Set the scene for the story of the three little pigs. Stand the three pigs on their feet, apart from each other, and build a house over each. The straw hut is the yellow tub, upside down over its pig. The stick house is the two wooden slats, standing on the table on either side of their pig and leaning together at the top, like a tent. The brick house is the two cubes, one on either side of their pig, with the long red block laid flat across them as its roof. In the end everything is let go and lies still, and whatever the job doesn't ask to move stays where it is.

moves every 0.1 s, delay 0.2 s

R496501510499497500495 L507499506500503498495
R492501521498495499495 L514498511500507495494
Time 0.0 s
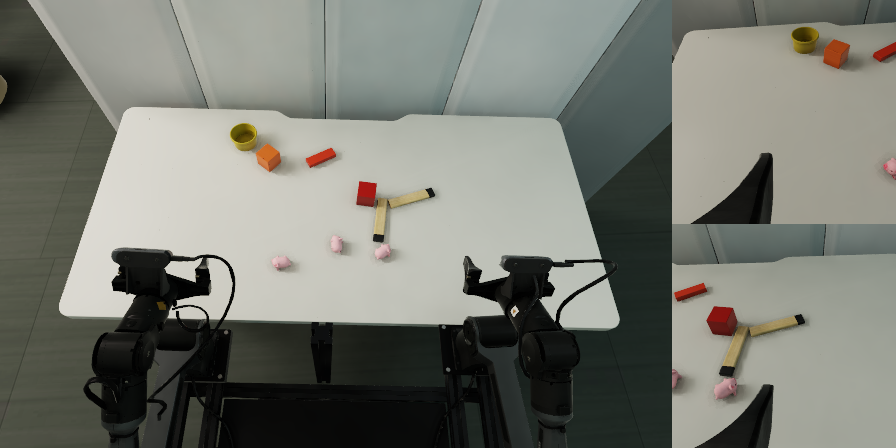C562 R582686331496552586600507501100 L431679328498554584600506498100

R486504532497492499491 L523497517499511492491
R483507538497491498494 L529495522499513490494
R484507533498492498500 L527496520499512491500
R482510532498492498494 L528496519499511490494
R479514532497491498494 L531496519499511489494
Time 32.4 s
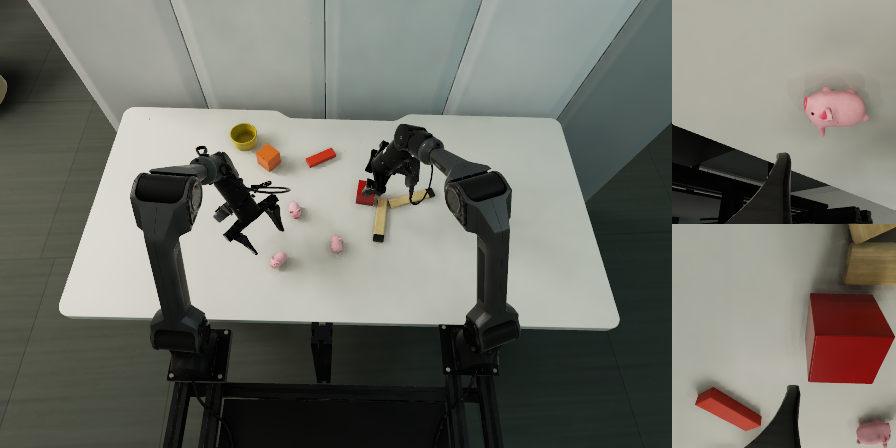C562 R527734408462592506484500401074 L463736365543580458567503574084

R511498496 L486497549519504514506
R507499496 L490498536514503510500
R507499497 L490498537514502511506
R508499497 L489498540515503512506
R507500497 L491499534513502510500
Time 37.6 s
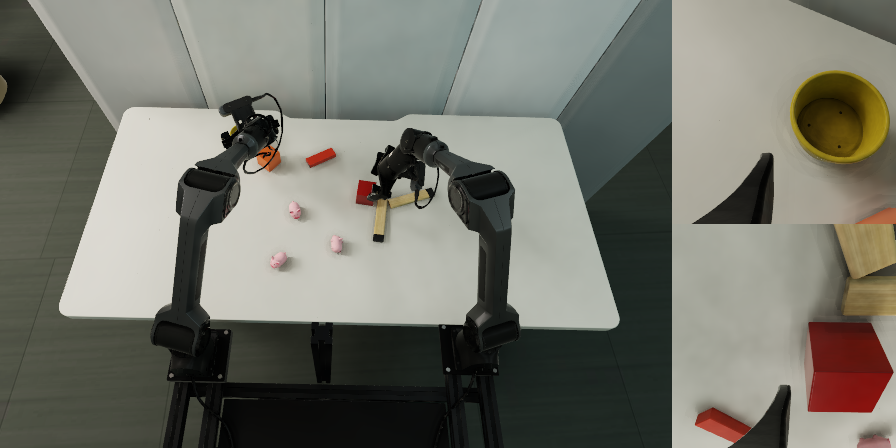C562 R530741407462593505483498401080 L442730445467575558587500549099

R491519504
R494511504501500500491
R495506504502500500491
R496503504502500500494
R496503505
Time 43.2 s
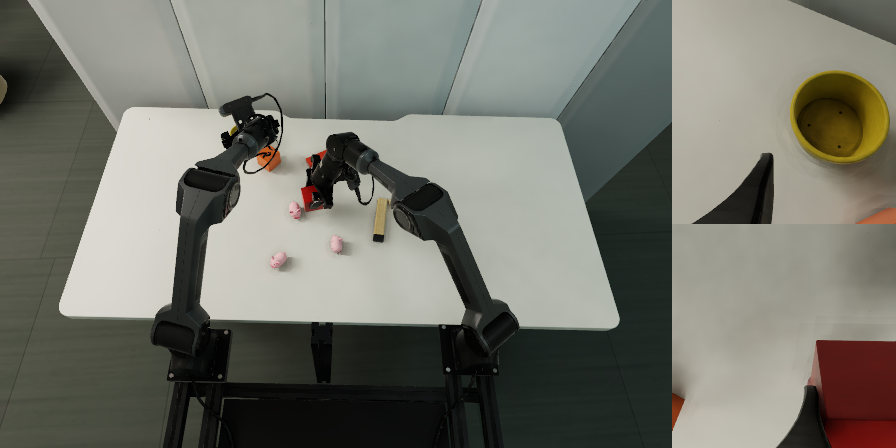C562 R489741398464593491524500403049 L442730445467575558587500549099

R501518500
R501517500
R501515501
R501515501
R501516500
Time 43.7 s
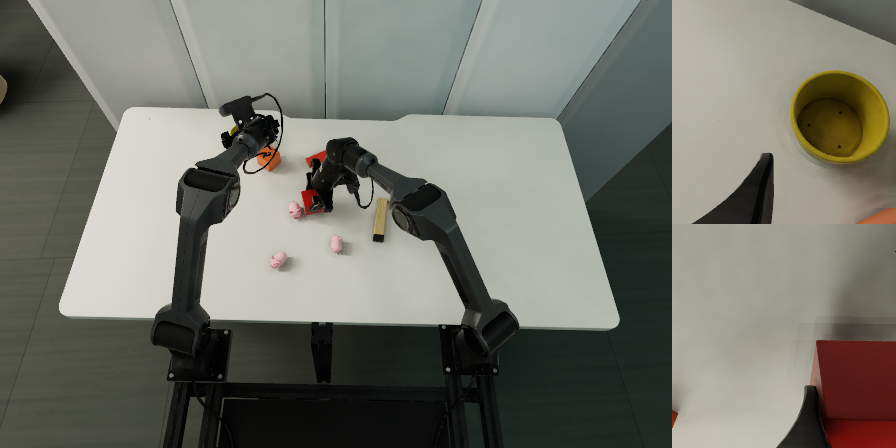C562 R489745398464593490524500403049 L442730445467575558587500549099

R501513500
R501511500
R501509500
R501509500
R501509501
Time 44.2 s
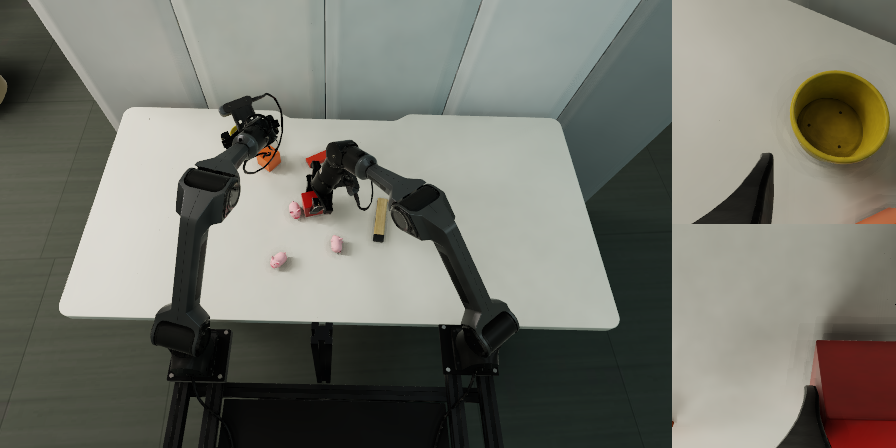C562 R489747398464593490524500403049 L442730445467575558587500549099

R501508500
R501505500
R501502500
R502502500
R502502500
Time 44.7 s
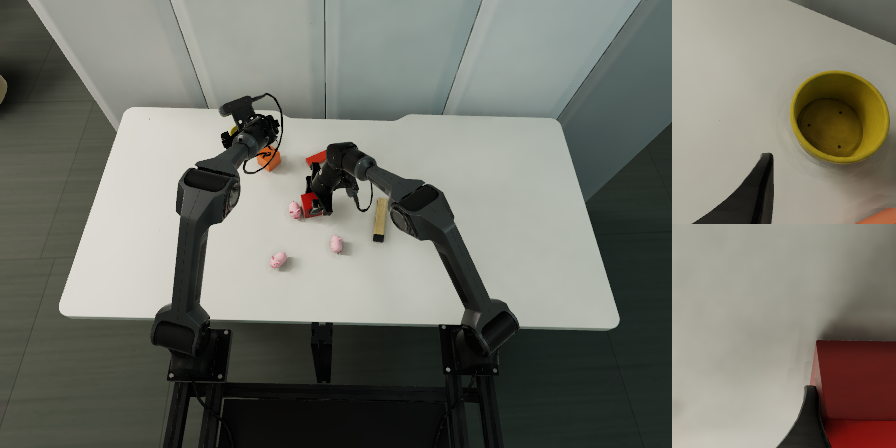C562 R488748397463592490525499403049 L442730445467575558587500549099

R501502500
R501502500
R501502500
R501502500
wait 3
R501501500500500499532 L498506506
R501501500500500499532 L495511512
R501500500500500499522 L491517518
R500497500501501500505 L488522520
R500491501 L485523520
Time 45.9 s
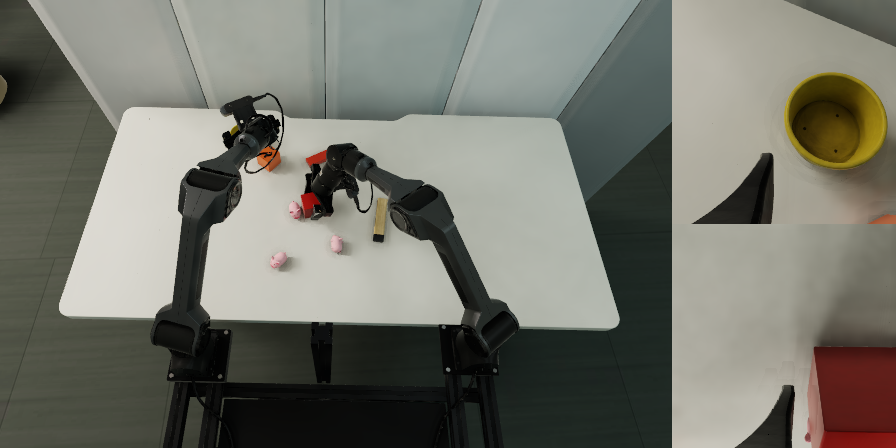C562 R489750397463592489525498403079 L442733449468574559587500549099

R501486502 L484522519
R504473503 L487519516
R506464504 L489515513
R510456503 L491511509
R512452502 L492508507
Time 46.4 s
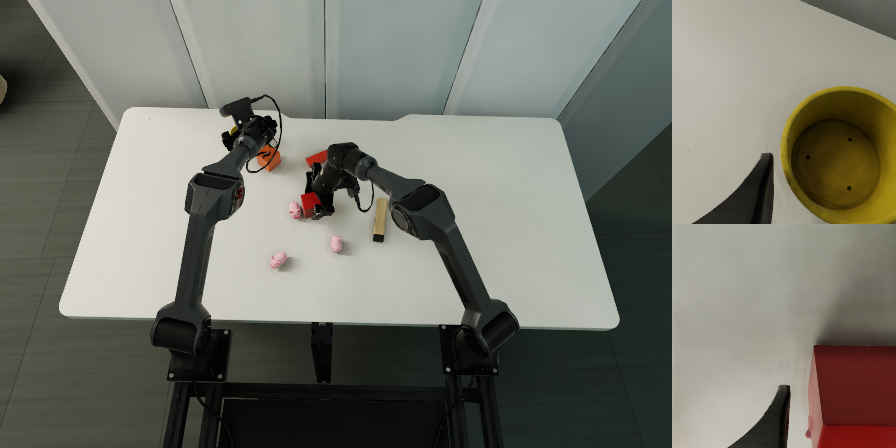C562 R490747398463593491524500403080 L438742456468574558587500549099

R509464501 L494504503
R507467501501500501500 L494502500
R507467501 L494501499
R505473501 L494500499
R504482500 L494500499
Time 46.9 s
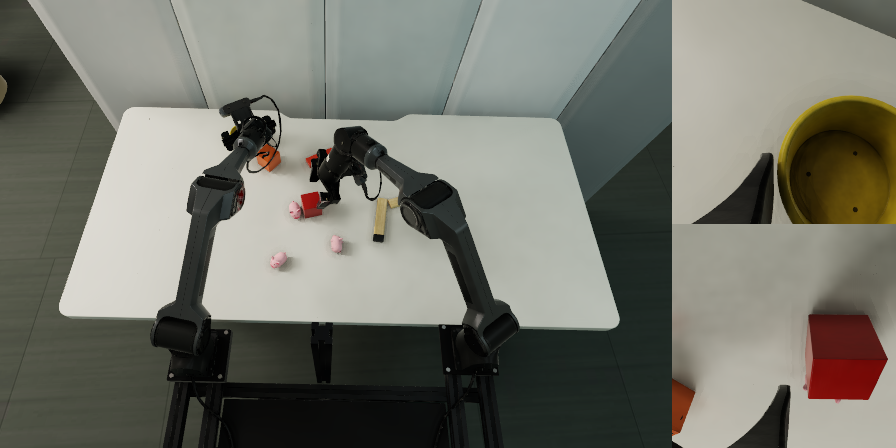C562 R493733399463592491524500403080 L437744458468574559588499548099

R501489500 L494500498
R500491500 L496500498
R500491500 L497500499
R500491500
R499492500 L499500500500500500469
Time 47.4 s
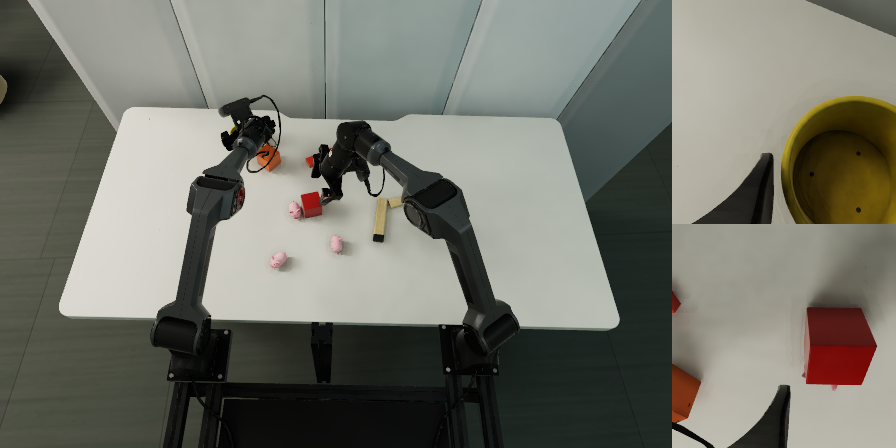C562 R494731399463592491524500403080 L437745458468575558587500549099

R499493501 L500500500501500500469
R499496501 L500499500501500500482
L501500500501500500489
L501500500500500500489
L501500500500500500489
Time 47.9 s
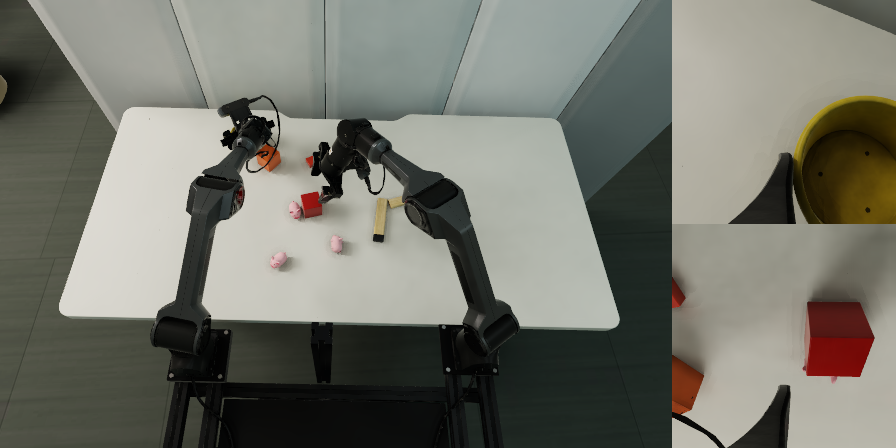C562 R494728399462592491524501403080 L436745458467575558587500549081

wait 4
L499494500
L499488500
L500481500
L500477500
L500475500
L499480500
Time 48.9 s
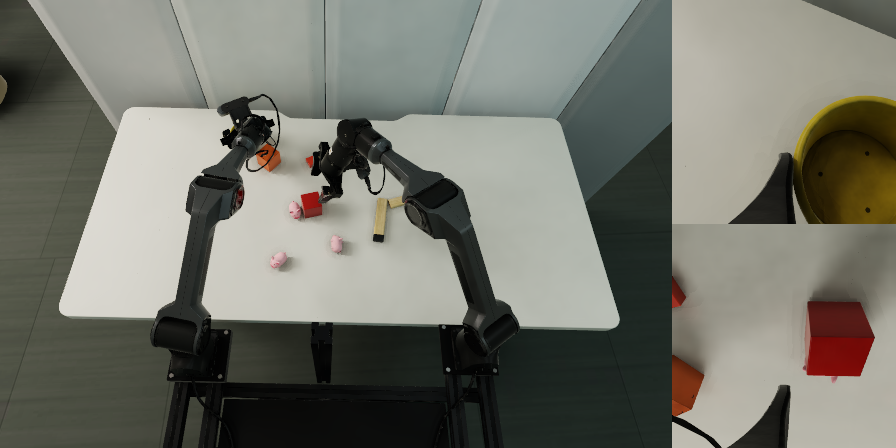C562 R494728399462592492524501403080 L436743457467575558587500549081

L500482501
L500483501
L500483501
L500482501
L500481502
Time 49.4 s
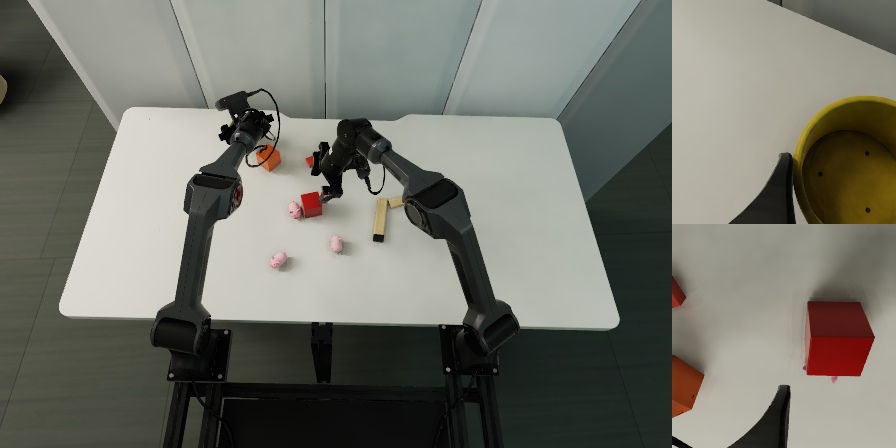C562 R494728399462592492524501403080 L436738457467575557587501549081

L500481502
L500485502
L500488501
L500490501
L500491501
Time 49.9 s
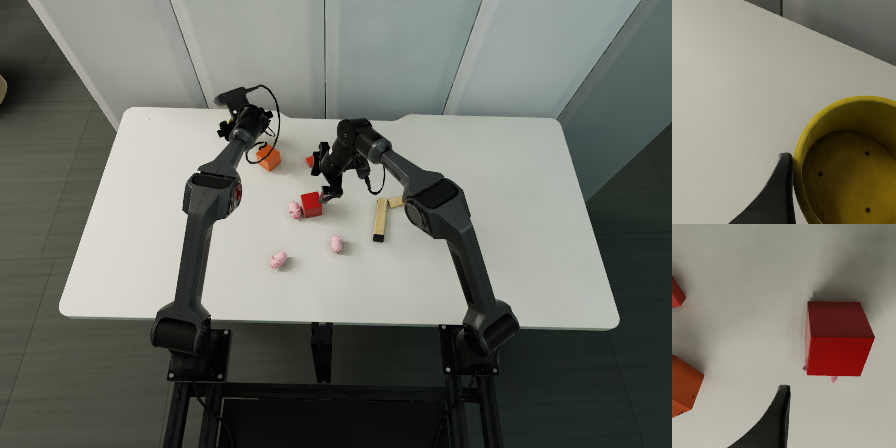C562 R494728399462592492524501403080 L436735457467575557587501549081

L500493501
L500493501
L500494501
L500495501
L500496501
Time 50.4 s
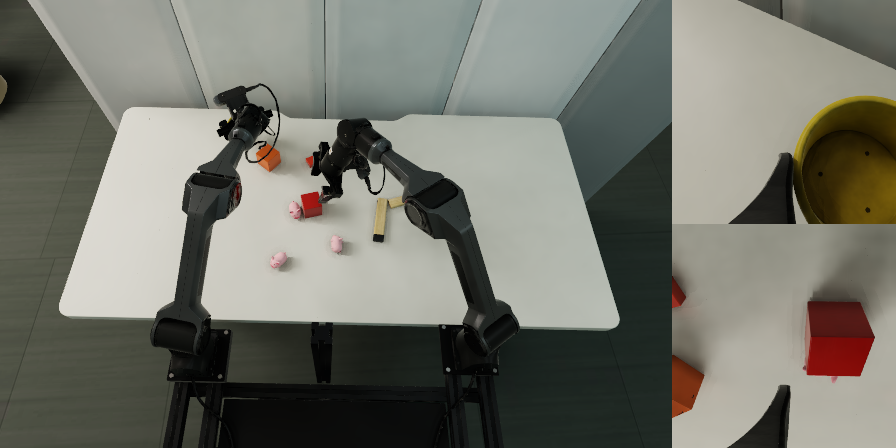C562 R494728399462592492524501403080 L436734457467575557587500549081

L500498501
hold
hold
hold
hold
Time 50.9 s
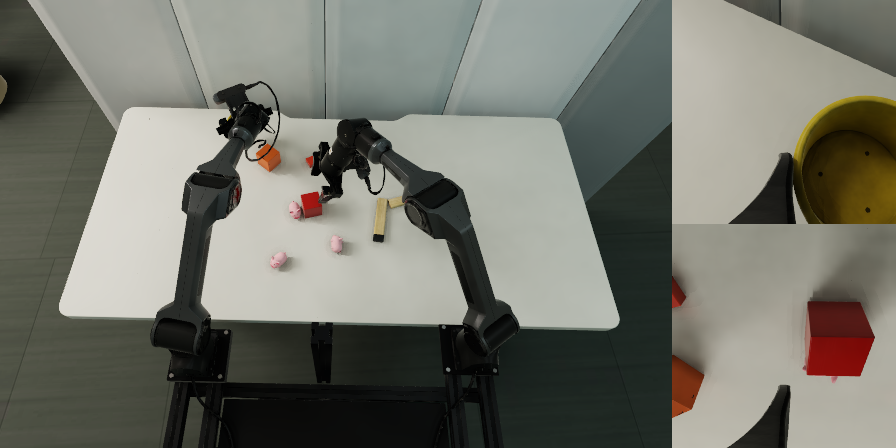C562 R494728399462592492524501403080 L436732458467575558587500549081

R505500506504501500505 L505499494499500496490
R510500513508503499505 L510497489497500493490
R518499522514504498508 L518494482495499487490
R524498530518505497506 L523491478494499484490
R529496535521504496508 L528490473492499481490
R532494536523504496505 L530489469491499480490
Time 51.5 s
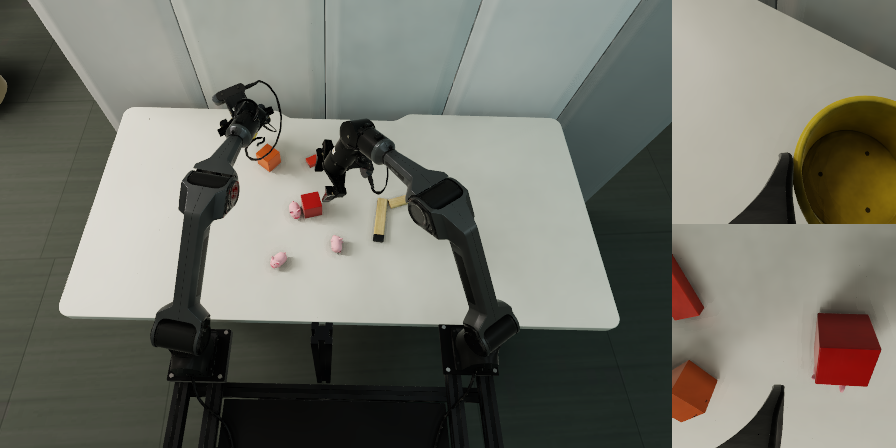C562 R499728403465594503521510403090 L440729453475580554586492551081

R522495525517502497500 L522494477493499486490
R522492524518501497506 L523495476493499485490
R524490524520500497506 L526494474492499483490
R519492518515500498500 L520496478493500487490
R521489519517499498500 L523494477493500485490
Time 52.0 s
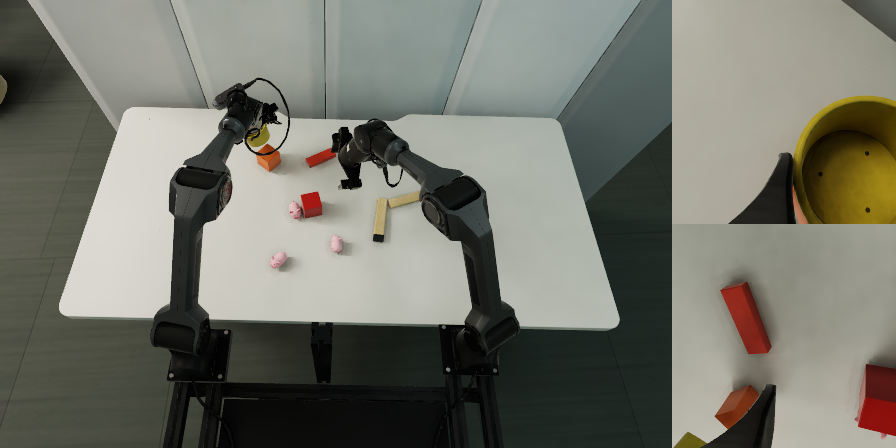C562 R509725414471592527519534408099 L449724443493589545581478554081

R523486519519498498500 L525492474493499484490
R517489515516497498500 L519495478494499487490
R517485515518496498500 L522494477493499485490
R518482513520494497500 L525492474492499483490
R514486510516495498500 L520495479493499487490
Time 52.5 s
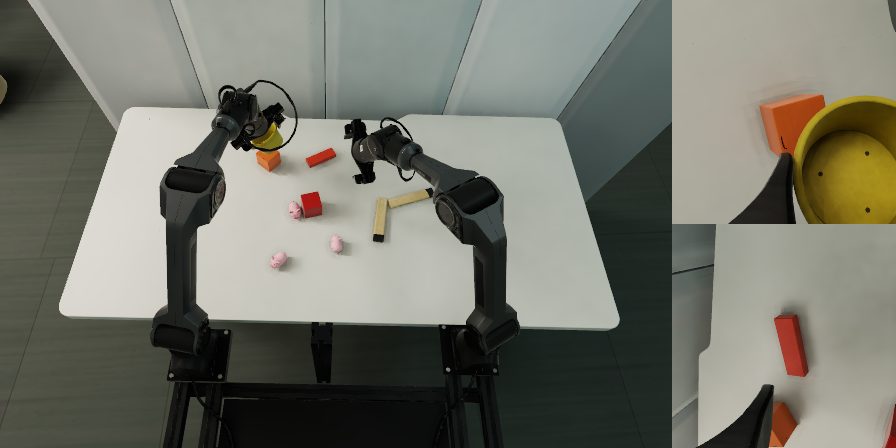C562 R517721420473586544521550416099 L457720435510592538575468558081

R514483508517494498500 L523493477493499485490
R514480506519492498500 L525492474493499483490
R511484504515493499500 L520495478494499486490
R509481501516492499500 L523493476493499485490
R508479498518490499500 L525491474492499483490
